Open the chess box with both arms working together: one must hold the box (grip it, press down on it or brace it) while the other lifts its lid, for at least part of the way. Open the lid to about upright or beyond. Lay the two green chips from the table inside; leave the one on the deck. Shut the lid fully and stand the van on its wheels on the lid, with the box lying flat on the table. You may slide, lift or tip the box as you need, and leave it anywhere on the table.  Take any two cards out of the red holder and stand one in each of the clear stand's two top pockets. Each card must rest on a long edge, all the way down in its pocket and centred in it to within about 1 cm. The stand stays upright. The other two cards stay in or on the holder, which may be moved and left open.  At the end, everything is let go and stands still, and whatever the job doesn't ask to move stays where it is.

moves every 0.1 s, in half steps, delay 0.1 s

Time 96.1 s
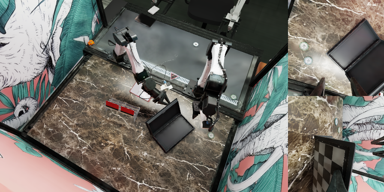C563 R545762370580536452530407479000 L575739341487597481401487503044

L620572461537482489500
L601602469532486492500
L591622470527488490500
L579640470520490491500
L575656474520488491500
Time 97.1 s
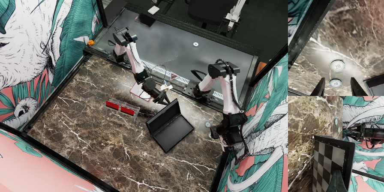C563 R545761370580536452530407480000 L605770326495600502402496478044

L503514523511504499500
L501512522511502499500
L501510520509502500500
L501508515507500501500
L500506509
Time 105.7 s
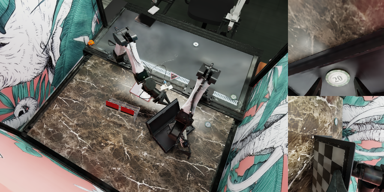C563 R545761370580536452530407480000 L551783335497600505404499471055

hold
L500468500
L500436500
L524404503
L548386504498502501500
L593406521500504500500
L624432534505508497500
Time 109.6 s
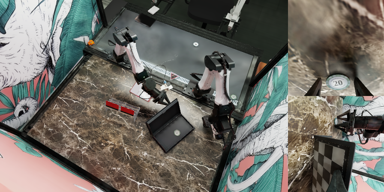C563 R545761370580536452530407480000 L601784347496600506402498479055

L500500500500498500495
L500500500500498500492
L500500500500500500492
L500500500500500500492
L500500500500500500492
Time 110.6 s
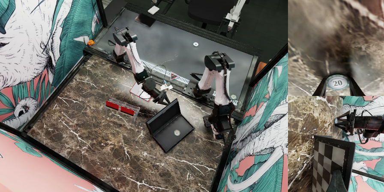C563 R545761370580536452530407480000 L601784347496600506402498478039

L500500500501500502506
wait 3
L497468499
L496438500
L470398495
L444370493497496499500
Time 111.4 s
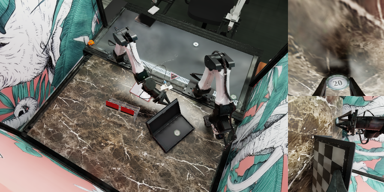C563 R545761370580536452530407480000 L601780347496600506402498478039

L401384501500492500500
L375412512504486500500
L359462520509480500500
L358492514507474501500
L378536506504470500500
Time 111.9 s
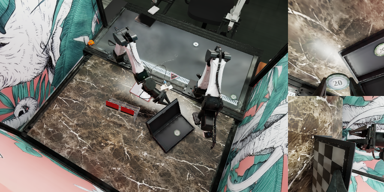C563 R545761370580536452530407480000 L578764344497600504401498483039

L396566496501470502500
L435576489496474502500
L468582490495478503500
L487558489493484504500
L491538487493490504500
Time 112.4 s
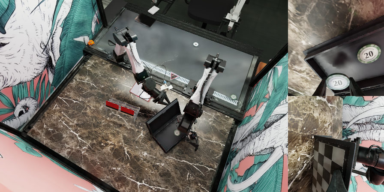C563 R545761370580536452530407480000 L562777346498600508404501474039

L492522484493494504500
L494520489495496503500
L501516497
L503508501
hold
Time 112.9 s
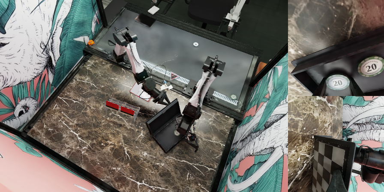C563 R545761370580536452530407480000 L561782344497600505404498471039

hold
L502502504
L502502504
L502502504
hold
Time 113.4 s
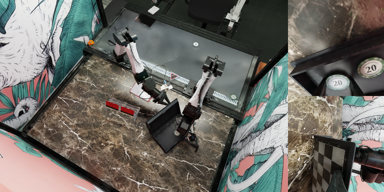C563 R545761370580536452530407480000 L561782344496600505404498471039

hold
hold
hold
L500498500500500500514
L500498500500500500507
hold
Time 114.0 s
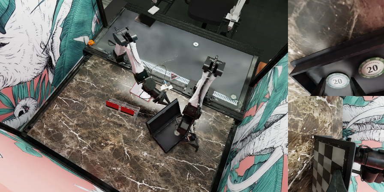C563 R545761370580536452530407480000 L561783344496600505405498470049

hold
hold
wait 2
L500460500
L500422500
L485372497493510504500
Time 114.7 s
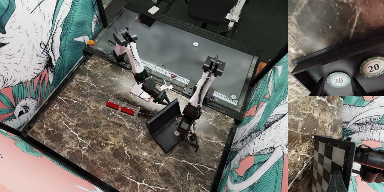C563 R545761370580536452530407480000 L561780344497600506405499470046

L469338494487520505500
L454328504484534504500
L447332515482544500500
L420366515470566495500
L396394512458582493500
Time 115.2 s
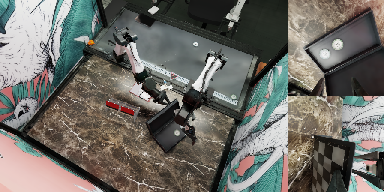C563 R545761370580536452530407480000 L551751342491599493401491487046

L369440504443594490500
L350466486431596489500
L341500473423584491500
L335526465420574490500
L362532487438548494500
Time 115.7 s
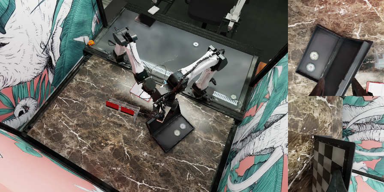C563 R545761370580536452530407480000 L526744349486594469411503546046

L384514507455526501500
L426488501469508510500
L456478489479500511500
L479490473486494512500
L491506466489494510500
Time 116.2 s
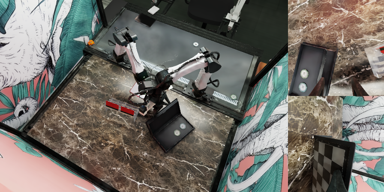C563 R545761370580536452530407480000 L511751353483588455423517561046

L496524463491496509500
L503534462492496506500
L499532464490500507500
L500534466492500506500
L502526474494500506500
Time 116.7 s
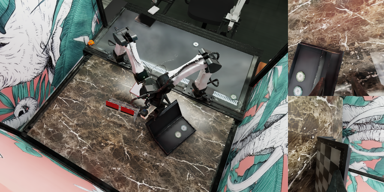C563 R545762370580537452530407479000 L513758349483586452421517558046

L494510480496502505500
L481492485494504510500
L477490487494504510500
L480490488496502509500
L485492488497502506500
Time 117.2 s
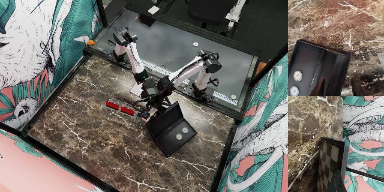C563 R545762370580537452530407479000 L515760347484586452420517558046

L488494490497502506500
L490496494
L494498497
hold
hold
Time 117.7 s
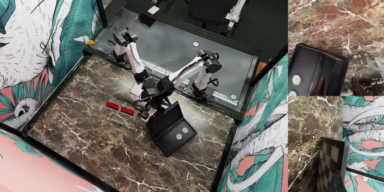C563 R545762370580537452530407479000 L513759346480584450420516558046

hold
hold
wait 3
R500498500500500500540 L505506497
R500498500500500500540 L508512494502502499500
R500498500500500500537 L511518490502504499500
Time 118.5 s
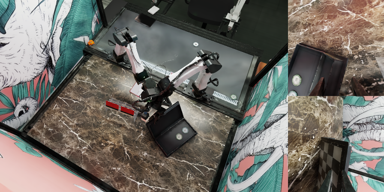C563 R545762370580537452530407479028 L513760346481585450420516558046

R498500501500500500514 L509518491500506500500
R498502501500500500507 L516496475502504504500
L522474465505504509500
L532456449521502523500
L544446438537502535500
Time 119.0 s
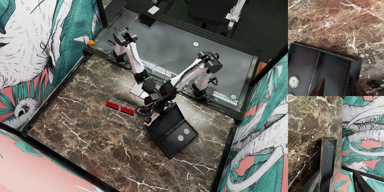C563 R545761370580536452530407480053 L517763341480587455421513560046

R469482523503504501500 L553452429553504549500
R440464545503506501500 L547456430563510559500
R393466559507516501500 L538478439570516567500
R360472552508524498500 L528504447573522570500
R341498546513530500500 L521538462576524571500
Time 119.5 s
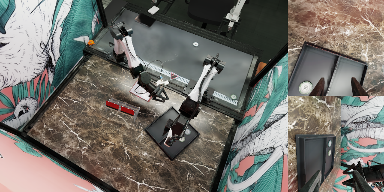C563 R535755376578534448528406480053 L535758319458588480417471548046

R340518548519530501500 L517548468574522572500
R346520555521528500500 L504544482560520566500
R349518557520526499500 L496538488547516559500
R351522561521526498500 L496510497521514539500
R353530564523524497500 L502488495502512521500
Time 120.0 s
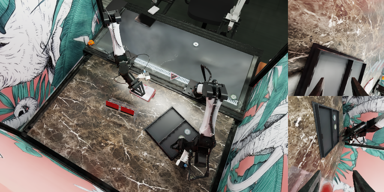C563 R497752383562535429519406471053 L545775308430570516436429529046

R358536570526524498500 L510472488489510508500
R364538577529522496500 L518472479482506500500
R370540584534526491500 L517502489488504499500
R377544592537530485500 L516528501493504499500
R383548600542538473500 L508536507
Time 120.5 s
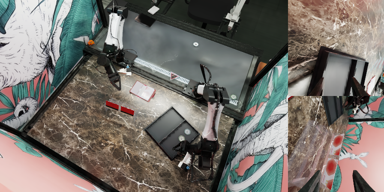C563 R466751390542538417510408462053 L548775306429570513438430535046

R389546602541544462500 L506544508
R392538600538550453500 L509542504499502494500
R396524594531552447500 L514540504500500491500
R397516588521552450500 L523498501501496486500
R400516585515552451500 L532456501504492482500
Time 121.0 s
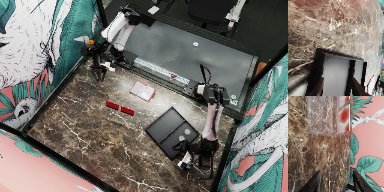C563 R433754406511548413476416451053 L547775306426566513443427538045

R405518591510552454500 L571430528509464461500
R410512595504554457500 L607406552512434446500
R430506612498560449500 L624390577512408442500
R447504623495566439500 L627396582511394444500
R472506635487574428500 L628418579510384450500
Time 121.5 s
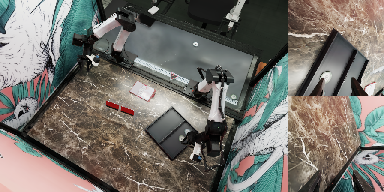C563 R405756427481554418439428467053 L561761314443582494418445517045

R489506637479578423500 L633436584511376456500
R500506636472578426500 L635440585505370463500
R499506632466576432500 L635436585498368467500
R499504630466570444500 L597458559499402478500
R496504629465566455500 L560484536502438487500
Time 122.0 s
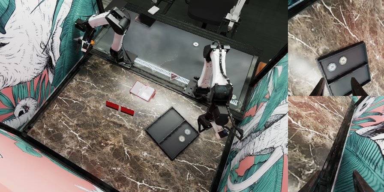C563 R392756460454559433414451515053 L582744328481590462417465457045

R516502629463568461500 L530508518508468494500
R536504628461570464500 L516512514509482495500
R572502618454574465500 L510508511506490499500
R594504604447576465500 L506504508506494499500
R609504591440576464500 L504504507
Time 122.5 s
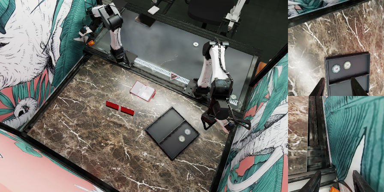C563 R393757495433559455429467563053 L586744331492591460426467441045

R614504582437576466500 L503502505
R579524546445554473500
R543542509453532480500
R508554477461512487500 L501496497
R497560472468506492500 L501496497
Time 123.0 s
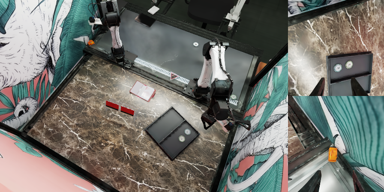C563 R407760516425561474459488590053 L587744332492592462426469440045

R498544470474502493500 L500496496
R500526470477502494500 L498496496
R503510471478502496500 L498496496
R505506466478502496500 L498496496
R505506463475500495500 L498496496
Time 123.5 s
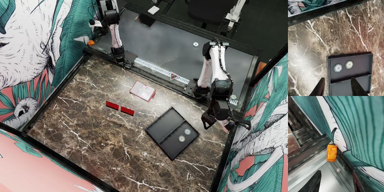C563 R406766518426562475460490591053 L587744332493592462427469439045

R506506460475500495500 L498496496
R505504463475500495500 L498496496
R506502468478500496500 L498496496
R505498475483500498500 L498496496
R502496483488500499500 L498496496
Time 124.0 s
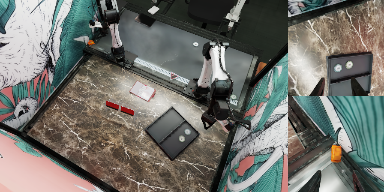C563 R407767515427561470460497592053 L587744332493592462427469439045

R502496490
R500498496
hold
hold
hold
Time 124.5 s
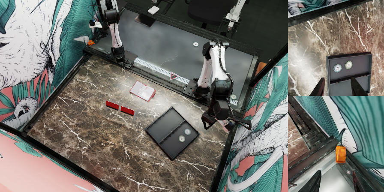C563 R407767513427561467460502592053 L587744331492592462427469440045

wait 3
R507470496503500501494 L450516508492532498495
R516442492503500501494 L400532517486562494495
R490432455511478508488 L360550527478586489492
R461432426524458515488 L352554528473594487492
R428456389529436521488 L354550519464592487492
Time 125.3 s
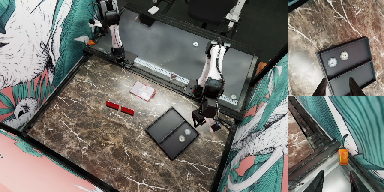C563 R407761509428560465456500590041 L571749336483590461410469468037

R409476371531426524488 L354546511458590488493
R422490365529426525488 L353542508451584489495
R434494367530428527488 L353540505448580491500
R467492366527434529488 L352542502445574495500
R492492362523438531489 L351540500444570496500
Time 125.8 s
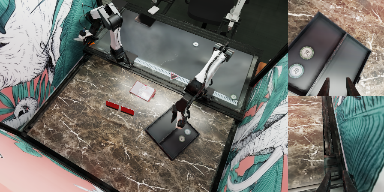C563 R394758478447558439418482554018 L542761344463584460409476533029

R515492358521436536491 L346534500440564502500
R524492358522432541493 L343528499438562506500
R524490358521424552495 L373534495447546510500
R523492359518420563500 L404538490455532513500
R528490361512418570500 L447518485467516515500
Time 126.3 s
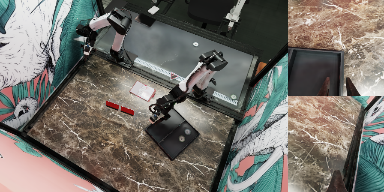C563 R403759445472558423408462505000 L516776348449576459432493573029

R531490362508418575500 L472494485476506515500
R552486375500426568500 L485476488482500514500
R567482387493432560500 L491478491488498511500
R590482409490438550500 L498490496492498506500
R605482420488440545500 L502494499495498503500
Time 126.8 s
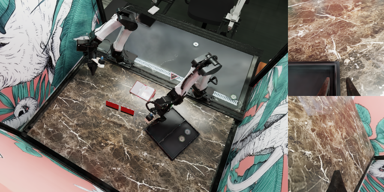C563 R423761418503553416437436457000 L510777346443569455436498577029

R614486428484442547500 L504498503
R615488430481440549500 L504500503
R611488428474444550500
R605482420468446551500
R605478417464454544500
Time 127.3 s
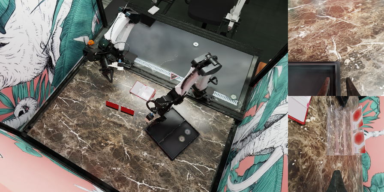C563 R459763407540549423486420441000 L511777346443567453436499576029

R604470413459460538500
R607464416456470528500
R613460418455476522500
R619452421453482514500
R622442419452484507500
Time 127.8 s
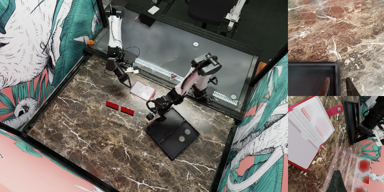C563 R487768403561550439516416448000 L511777346443567453436499576029

R628434417452486503500
R636422410451486497500
R645412405448486491500
R651412409449484489500
R599416423455494488500
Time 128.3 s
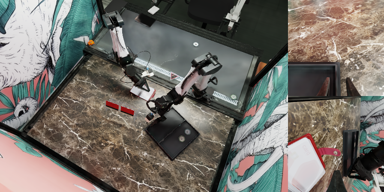C563 R516771399572550452533414461000 L510777346443567453436499576029

R549418435461506487500
R510422447466512486500
R502432453471514488500
R502434456474512489500
R503436458474512489500
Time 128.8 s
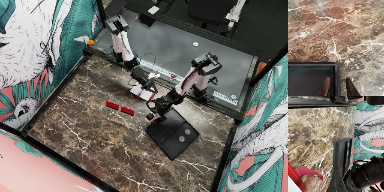C563 R526769395576545453534411469000 L510777346443567453436499576029

R504438461476510488500
R504444469478508489500
R505456479484504491500
R502470487490502494500
R502482495494500497500
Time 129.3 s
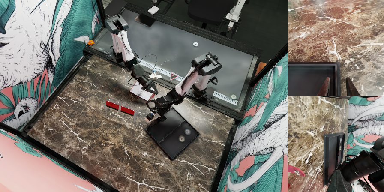C563 R526763390575538446529408476000 L510777346443567453436499576029

R502494499
hold
R499504503
R499506503
R499506503
R499506503
R499506503
R499504503
R499504503
R499506503
R499504503 L501516497500500500495
R500506504 L502532492500500500495
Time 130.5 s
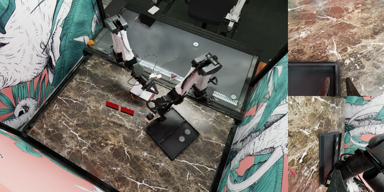C563 R526761389575535444528406478000 L511777346443567453436499576028

R500504504 L501536493500500500493
R500504504 L499536494500502500495
R500504504 L498526492
R500504504 L495520491
R499504503 L496516493
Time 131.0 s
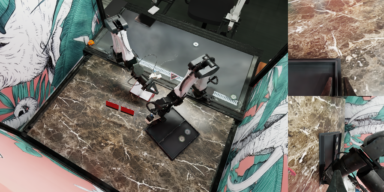C563 R526761390575535444528406478000 L511782346444568453436499577020

R499504503 L497512495
R501504502 L497508495
L497508495
L499508494
L500508496
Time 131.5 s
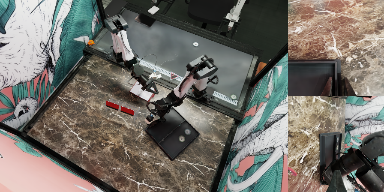C563 R526761390575536445528407478000 L511783346443567453436499577020

L501504497
hold
hold
hold
hold
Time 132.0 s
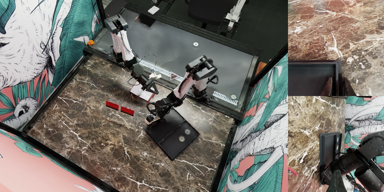C563 R526761390575536445528407478000 L511783345442567453436499577020

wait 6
L503502501500498500492
L503502501500498500492
L501502502500500500488
L500502500500500500490
L500502500502500499493
hold
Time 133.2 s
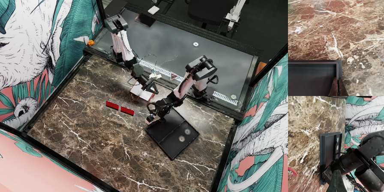C563 R526761390575536445528407478000 L511783345442567453436499577003

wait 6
L500498500503500501497
L500494500506500503497
L501484502515500510497
L501474502520500517497
L501458502532500526497
L501448502539500531497
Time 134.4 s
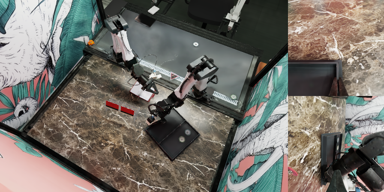C563 R526761390575536445528407478000 L511781345438566457437491577003

R503500494 L502438499547498538497
R510498488 L504432498552498543497
R520498474 L507428496557500547497
R531488461 L511424494560500550497
R541480444 L513426491562502553497
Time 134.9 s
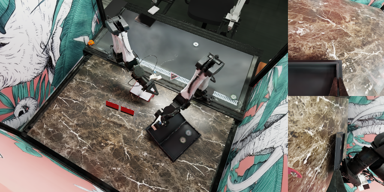C563 R527764387574538445530408476000 L514770341423559473442454567003

R549478443 L515428490564504552497
R552480441 L519434488562506553497
R552484441 L520438487561506551497
R551488439 L519446485557506549497
R551490439 L519452485557506547497
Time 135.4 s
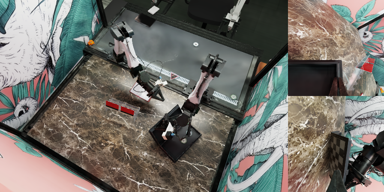C563 R537763376575536444529407479000 L520758333408538489461419544003

R552492441 L517460484552506543497
R551492443 L517466484548508540497
R551494446 L512472489543508534497
R549496447 L511478492538508530497
R544496452 L508482498531508524497
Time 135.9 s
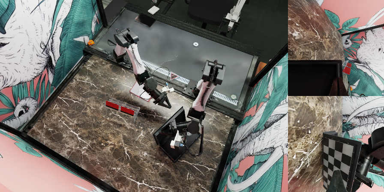C563 R546763365575536444529407480000 L525753327402519494480405523003

R540496456 L504486500526508520497
R535494463 L500490504522508516497
R531494468 L498490508517508511497
R525494475 L495492512513508507497
R524494481 L494494514509508504497
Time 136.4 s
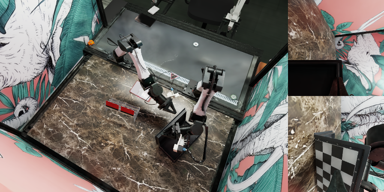C563 R552763357575536444529407479000 L527752324400509496491401512003

R519494485 L494494514509508504497
R518492486 L494494514508506502497
R516492487 L494494514508506502497
R514492488 L496496514506506503497
R511490492 L497496511505506502497
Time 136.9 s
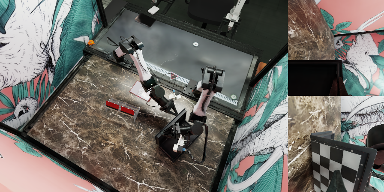C563 R554763355575537444530407479000 L527752324400508497492401510003

R511490494 L496498509
R510490497 L497498506
R510488497 L497498504
R510488497
R509490495
